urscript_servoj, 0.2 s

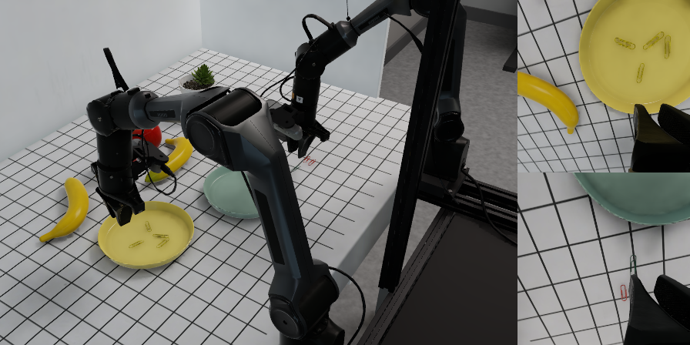R joints 29 98 -55 -1 47 -48, 267 -147 48, 3 5 -100, 97 -22 1, 21. L joints -6 110 -84 2 61 98, 401 267 88, 8 -1 -100, -97 24 -8, 19. Camera -249 799 776, 44 -67 -59, -83 -55 1
servoj([0.5037, 1.7084, -0.9574, -0.0186, 0.8168, -0.8310]) # right
rq_move(200) # right
servoj([-0.1129, 1.9202, -1.4705, 0.0435, 1.0733, 1.7141]) # left
rq_move(206) # left

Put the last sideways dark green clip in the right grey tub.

servoj([0.5052, 1.7283, -0.9482, -0.0326, 0.7916, -0.8191]) # right
rq_move(198) # right
servoj([-0.1129, 1.9201, -1.4708, 0.0427, 1.0739, 1.7158]) # left
rq_move(204) # left
